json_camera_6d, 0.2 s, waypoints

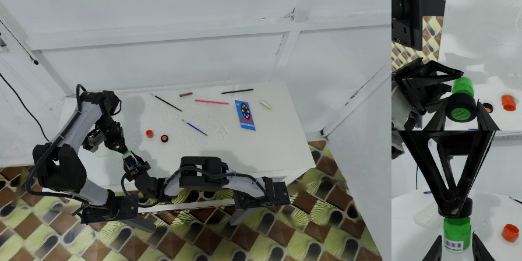R -279 106 932, -58 -71 41, 82 -52 24, 34. L -294 69 895, 16 66 73, -33 -66 67, 34. Camera 959, -2 -48 -88
{"right": {"position": [-0.279, 0.106, 0.932], "rotation": [-0.041, -0.475, -0.879, 0.817, -0.522, 0.244], "gripper": 0.034}, "left": {"position": [-0.294, 0.069, 0.895], "rotation": [-0.929, 0.351, -0.115, -0.333, -0.663, 0.671], "gripper": 0.034}}

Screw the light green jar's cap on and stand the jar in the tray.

{"right": {"position": [-0.279, 0.106, 0.931], "rotation": [-0.042, -0.475, -0.879, 0.817, -0.523, 0.244], "gripper": 0.000}, "left": {"position": [-0.292, 0.074, 0.904], "rotation": [-0.931, 0.349, -0.110, -0.330, -0.670, 0.665], "gripper": 0.023}}
